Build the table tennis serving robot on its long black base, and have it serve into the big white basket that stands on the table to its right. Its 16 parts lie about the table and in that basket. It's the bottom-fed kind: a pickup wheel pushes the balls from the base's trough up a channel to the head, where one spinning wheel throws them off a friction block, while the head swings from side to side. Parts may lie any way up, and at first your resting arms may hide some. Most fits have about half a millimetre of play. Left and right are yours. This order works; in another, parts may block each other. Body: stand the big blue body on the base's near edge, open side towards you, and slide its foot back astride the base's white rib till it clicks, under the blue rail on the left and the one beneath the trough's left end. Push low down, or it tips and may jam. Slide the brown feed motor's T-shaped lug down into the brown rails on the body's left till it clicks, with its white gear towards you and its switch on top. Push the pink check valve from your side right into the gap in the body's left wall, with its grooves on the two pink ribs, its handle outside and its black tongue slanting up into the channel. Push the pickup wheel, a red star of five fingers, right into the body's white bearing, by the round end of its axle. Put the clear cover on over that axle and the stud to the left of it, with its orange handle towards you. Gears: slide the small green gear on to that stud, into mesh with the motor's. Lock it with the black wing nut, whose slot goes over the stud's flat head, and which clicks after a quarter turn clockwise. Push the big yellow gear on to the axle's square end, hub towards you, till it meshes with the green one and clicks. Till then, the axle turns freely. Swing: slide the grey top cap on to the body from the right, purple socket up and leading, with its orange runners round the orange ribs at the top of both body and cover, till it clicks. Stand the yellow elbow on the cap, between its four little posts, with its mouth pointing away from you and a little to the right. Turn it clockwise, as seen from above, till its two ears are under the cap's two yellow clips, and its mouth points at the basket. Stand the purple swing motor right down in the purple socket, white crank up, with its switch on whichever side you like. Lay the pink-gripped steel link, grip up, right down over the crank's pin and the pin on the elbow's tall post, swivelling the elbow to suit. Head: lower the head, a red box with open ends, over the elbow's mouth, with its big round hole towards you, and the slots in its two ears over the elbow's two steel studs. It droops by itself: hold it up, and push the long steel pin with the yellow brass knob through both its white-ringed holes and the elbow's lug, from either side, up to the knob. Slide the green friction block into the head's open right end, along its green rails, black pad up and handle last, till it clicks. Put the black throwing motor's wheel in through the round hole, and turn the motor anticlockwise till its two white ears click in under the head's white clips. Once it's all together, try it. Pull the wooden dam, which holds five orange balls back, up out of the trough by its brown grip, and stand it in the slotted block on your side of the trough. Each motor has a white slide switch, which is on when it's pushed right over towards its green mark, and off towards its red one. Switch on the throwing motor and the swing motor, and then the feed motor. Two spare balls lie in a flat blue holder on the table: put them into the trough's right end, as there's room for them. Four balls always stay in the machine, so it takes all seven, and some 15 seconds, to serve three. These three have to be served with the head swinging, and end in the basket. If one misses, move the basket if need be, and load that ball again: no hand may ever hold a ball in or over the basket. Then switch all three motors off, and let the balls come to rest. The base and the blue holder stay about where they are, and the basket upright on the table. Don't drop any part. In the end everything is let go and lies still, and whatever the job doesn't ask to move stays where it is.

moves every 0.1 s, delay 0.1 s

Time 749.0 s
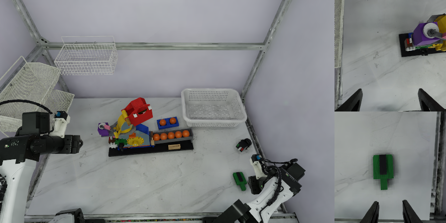C550 R592703320497591541599499511034 L407660341500586552600500500078

R492518494499498503500 L496505502497498501500
R494514495 L496505502497498501500
R494512497 L496505502497498501500
R494511497 L496504501498498501500
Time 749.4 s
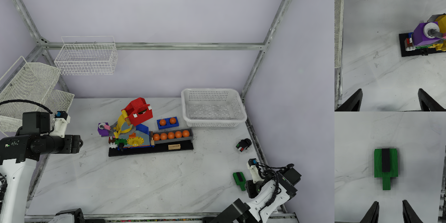C550 R591709318496591540599499513034 L407660341500586551600500500078

R493510497 L497502500
R492511496499500503500
R492510496499500503500
R492507497499500503500
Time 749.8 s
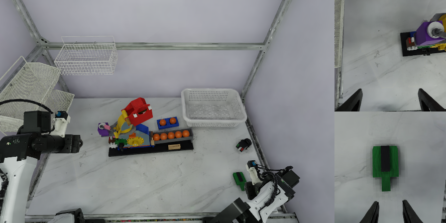C550 R591711318496591540599498513034 L406661341499587550600500501078

R493504497499500503500
R494503497499500504500
R493504497499500504500
R492504497499500504500
